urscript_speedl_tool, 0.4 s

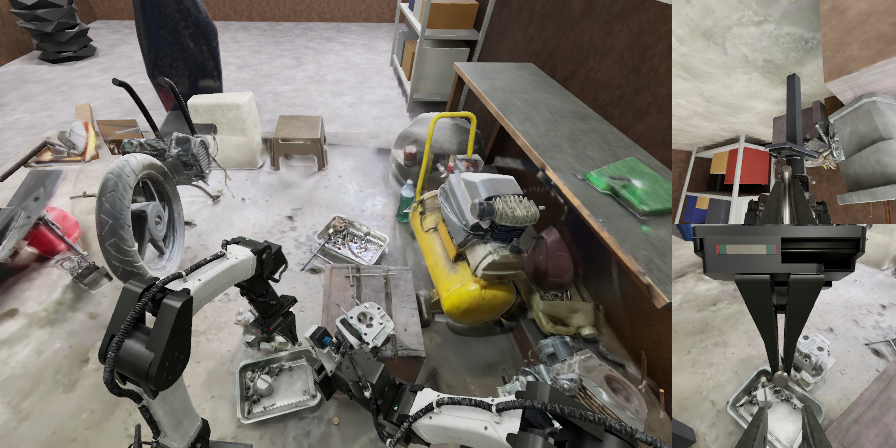R -48 683 284, -71 36 60, 64 0 77, 22. L -91 694 316, 48 78 -41, 63 1 77, 5. Camera 1118, 1 71 70, 100 -1 0

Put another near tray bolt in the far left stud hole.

speedl(in_tool([0.002, 0.001, 0.029, 0.01, 0.03, -0.02]), a=5) # right
rq_move(196) # right
speedl(in_tool([0.000, 0.000, 0.000, 0.00, 0.00, 0.00]), a=5) # left
rq_move(255) # left
